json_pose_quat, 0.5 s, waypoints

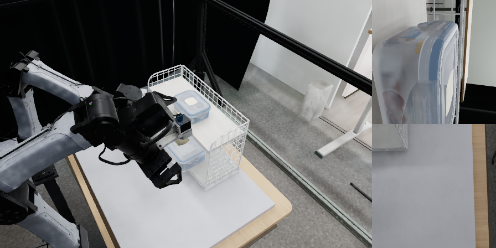R 277 -275 325, 50 -1 -86, 0 -100 1, 95. L 437 -24 259, 96 4 -27, 27 -2 96, 57. Camera 64 -687 901, 40 61 -69, 84 -54 0
{"right": {"position": [0.277, -0.275, 0.325], "rotation": [0.004, 0.965, 0.000, 0.261], "gripper": 0.095}, "left": {"position": [0.437, -0.024, 0.259], "rotation": [0.412, 0.561, 0.565, 0.442], "gripper": 0.057}}

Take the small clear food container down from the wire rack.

{"left": {"position": [0.468, -0.025, 0.245], "rotation": [0.424, 0.562, 0.565, 0.430], "gripper": 0.056}}
